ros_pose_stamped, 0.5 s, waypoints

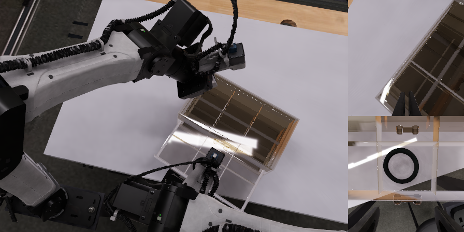R 76 -65 59, 32 -12 -94, -36 -93 0, 77. L 313 -63 119, 19 -59 -78, -96 -30 -1, 6. Camera 14 -40 709, 33 7 -94, 20 -98 0
right_pose: {position: {x: 0.0760, y: -0.0651, z: 0.0594}, orientation: {x: 0.968, y: -0.182, z: 0.171, w: 0.030}}
right_gripper: {position: 0.0766}
left_pose: {position: {x: 0.3130, y: -0.0631, z: 0.1185}, orientation: {x: 0.759, y: -0.561, z: 0.269, w: 0.192}}
left_gripper: {position: 0.0055}

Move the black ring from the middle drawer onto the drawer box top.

right_pose: {position: {x: 0.0771, y: -0.0700, z: 0.1194}, orientation: {x: 0.976, y: -0.112, z: 0.185, w: 0.000}}
right_gripper: {position: 0.0372}
left_pose: {position: {x: 0.3090, y: -0.0537, z: 0.1085}, orientation: {x: 0.774, y: -0.556, z: 0.240, w: 0.184}}
left_gripper: {position: 0.0062}
